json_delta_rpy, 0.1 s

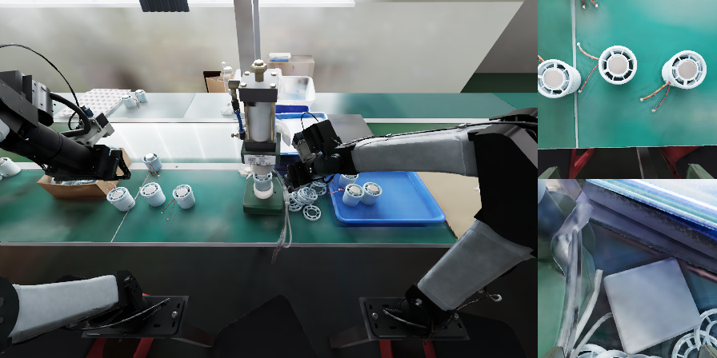R 374 -89 92, 56 26 -79, 43 -90 1, 80. L 246 385 221, 40 -1 -92, 0 -100 1, 76. Camera -79 11 565, 67 0 -74, 1 -100 0

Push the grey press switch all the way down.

{}
